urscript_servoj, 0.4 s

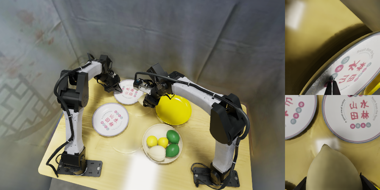R joints 41 112 91 -46 -11 -29, 327 17 109, 16 40 -90, 95 -31 3, 65. L joints -5 130 97 -52 32 -27, 434 179 19, 2 -53 -85, 33 -80 50, 0. Camera -129 24 855, 54 2 -84, 6 -100 1
servoj([0.7162, 1.9558, 1.5865, -0.8060, -0.1959, -0.5058]) # right
rq_move(74) # right
servoj([-0.0959, 2.2657, 1.6852, -0.9106, 0.5600, -0.4668]) # left
rq_move(255) # left

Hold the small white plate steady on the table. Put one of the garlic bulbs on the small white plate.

servoj([0.6585, 2.2002, 1.8453, -0.7540, -0.2884, -0.5253]) # right
rq_move(93) # right
servoj([-0.0984, 2.2775, 1.6791, -0.9175, 0.5346, -0.4675]) # left
